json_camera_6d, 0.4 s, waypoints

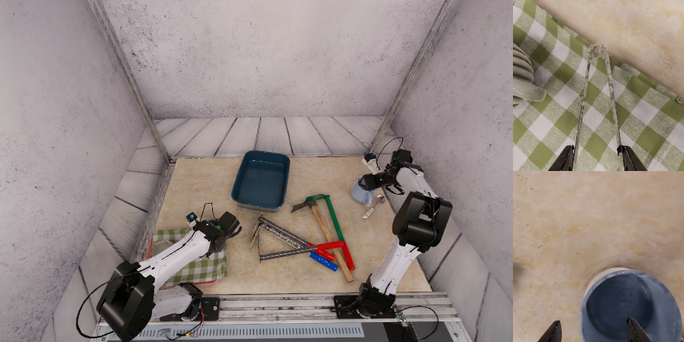R 495 50 985, -22 17 96, 94 -23 25, 47. L -212 268 839, -45 23 86, 72 -48 50, 39. Camera 896, -1 -66 -75
{"right": {"position": [0.495, 0.050, 0.985], "rotation": [-0.265, -0.958, 0.110, 0.940, -0.231, 0.253], "gripper": 0.047}, "left": {"position": [-0.212, 0.268, 0.839], "rotation": [-0.526, -0.849, -0.053, 0.719, -0.478, 0.505], "gripper": 0.039}}

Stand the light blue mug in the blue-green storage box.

{"right": {"position": [0.483, 0.075, 1.030], "rotation": [-0.258, -0.957, 0.129, 0.941, -0.219, 0.260], "gripper": 0.046}, "left": {"position": [-0.148, 0.167, 0.874], "rotation": [-0.141, -0.976, 0.164, 0.949, -0.086, 0.303], "gripper": 0.000}}
